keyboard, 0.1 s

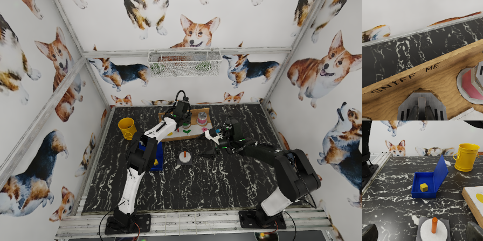R 81 706 420, -98 21 -6, -6 -1 100, 90. L 15 762 679, 22 64 74, 96 0 -28, 8. Camera 878, -1 77 64, 100 1 0

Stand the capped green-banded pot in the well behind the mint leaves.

L> d1 r4 w4 i2 l1 x8
